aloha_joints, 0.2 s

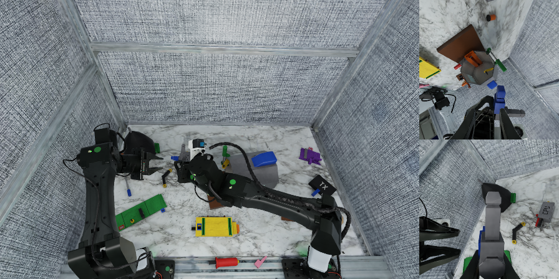R joints 64 108 97 -13 19 47, 294 184 283, 67 63 -39, 36 -74 -57, 22. L joints 17 80 86 -79 51 -67, 289 252 292, 39 -69 -61, 84 -1 55, 28. Camera -92 98 900, 63 -3 -78, -1 -100 3
[0.296, 1.402, 1.501, -1.384, 0.886, -1.172, 0.30, 1.125, 1.885, 1.686, -0.221, 0.334, 0.821, 0.23]

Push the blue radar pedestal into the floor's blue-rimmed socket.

[0.300, 1.403, 1.510, -1.358, 0.909, -1.164, 0.30, 1.122, 1.884, 1.683, -0.220, 0.328, 0.826, 0.00]
